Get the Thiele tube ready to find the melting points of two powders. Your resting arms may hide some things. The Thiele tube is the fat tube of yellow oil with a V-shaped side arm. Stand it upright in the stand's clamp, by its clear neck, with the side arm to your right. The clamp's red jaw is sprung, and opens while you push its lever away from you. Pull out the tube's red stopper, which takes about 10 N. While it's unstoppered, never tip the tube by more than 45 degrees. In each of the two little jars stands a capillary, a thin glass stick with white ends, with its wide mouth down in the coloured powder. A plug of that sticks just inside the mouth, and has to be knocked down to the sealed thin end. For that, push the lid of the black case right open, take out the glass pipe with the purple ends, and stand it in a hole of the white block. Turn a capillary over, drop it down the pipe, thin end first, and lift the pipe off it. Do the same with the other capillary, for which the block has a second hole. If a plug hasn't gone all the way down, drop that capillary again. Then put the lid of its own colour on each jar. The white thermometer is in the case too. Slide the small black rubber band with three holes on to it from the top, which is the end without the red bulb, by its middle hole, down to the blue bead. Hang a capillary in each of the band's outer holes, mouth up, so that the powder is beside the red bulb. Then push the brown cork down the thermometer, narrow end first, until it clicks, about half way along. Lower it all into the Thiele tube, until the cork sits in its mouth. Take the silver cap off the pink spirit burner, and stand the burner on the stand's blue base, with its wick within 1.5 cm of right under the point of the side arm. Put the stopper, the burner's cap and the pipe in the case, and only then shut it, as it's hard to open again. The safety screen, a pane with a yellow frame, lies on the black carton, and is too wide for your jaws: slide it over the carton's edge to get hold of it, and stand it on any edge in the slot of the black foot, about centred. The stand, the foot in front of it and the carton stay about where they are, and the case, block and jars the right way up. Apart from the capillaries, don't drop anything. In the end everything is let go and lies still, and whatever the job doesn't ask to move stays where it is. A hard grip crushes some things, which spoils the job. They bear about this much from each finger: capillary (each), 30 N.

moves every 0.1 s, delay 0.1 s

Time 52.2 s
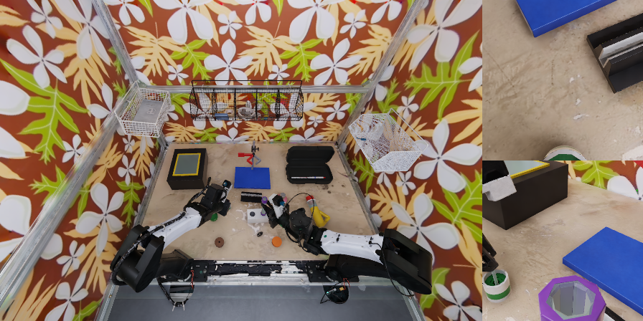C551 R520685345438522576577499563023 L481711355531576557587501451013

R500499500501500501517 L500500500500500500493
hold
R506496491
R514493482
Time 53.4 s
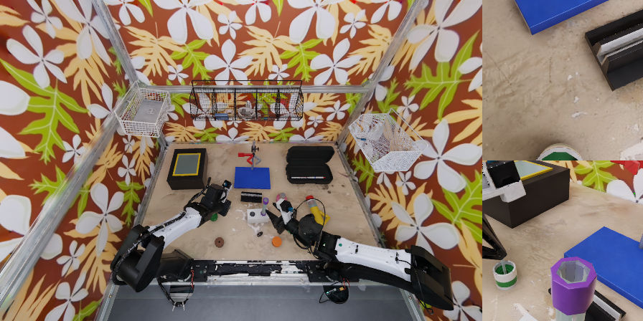C551 R526681338438520576577498564040 L481711355531576557587501451004

R501504499
R500502499
hold
hold
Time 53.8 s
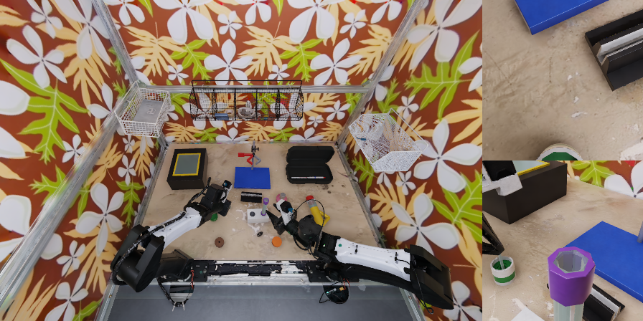C551 R526683337439522576578499563040 L481711355531576557587501451004

R499497501
R499497500
R499497500
R500498500
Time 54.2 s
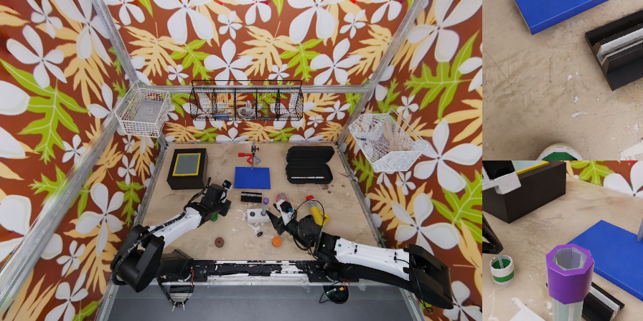C551 R526683338439521576578499563040 L481711355531576557587501451004

hold
hold
hold
R507494497490504515500 L500495501
R514488495480509530500 L500491502502500499500
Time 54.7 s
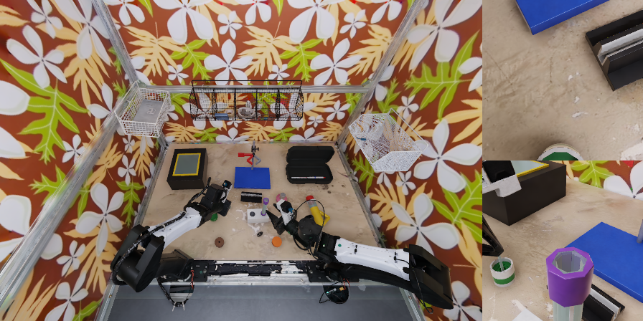C551 R526682337439520576578502562040 L481711355531576557587501451004

R521480491474511542495 L501485501
R524478489470512546495 L501478501
R519481493468511546491 L501474501
R513485499467510546494 L500473501
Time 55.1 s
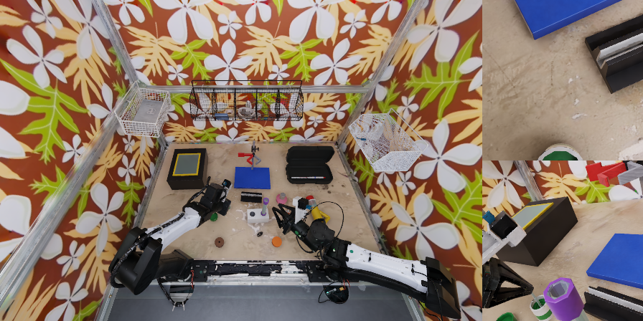C551 R534670334439506579569552550033 L481707355532575558587501451004

R504485507467510546492 L502468498497496496500
R498478511468510548495 L503463496494492492500
R489468517471509548500 L510463499493485481500
R484461521475509548500 L517469500493480472500
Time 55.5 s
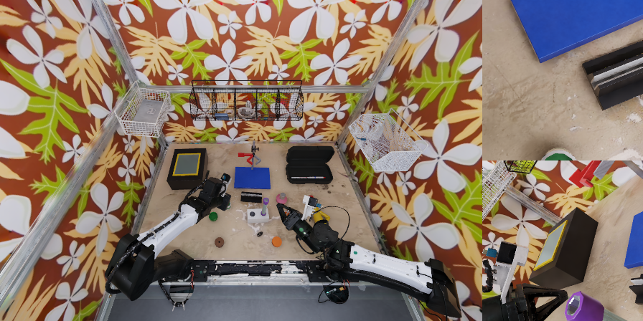C551 R535669337444507582542588522025 L482695357533572561590496456004

R480461524480509542500 L529474501492478461500
R479463526484508537500 L539471506493477453500
R482469523489507527500 L545462507493479445500
R486471519493505521500 L547458506492480441500
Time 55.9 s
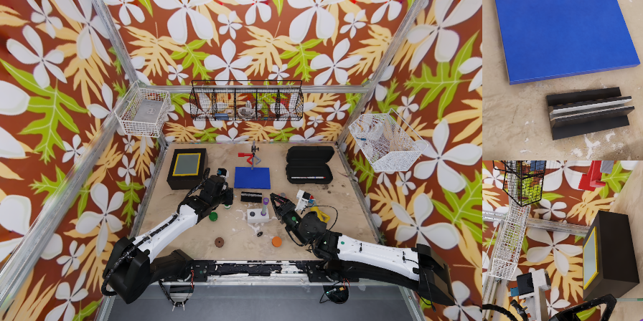C551 R527663344447505585511599501025 L492688358544562565589460477004

R494478513497504513500 L545453501490484438500
R499485509499503508500 L544448498490487437500
R502490506500503504500 L539445493489493439500
R502492505500502502500 L536442489490497441500
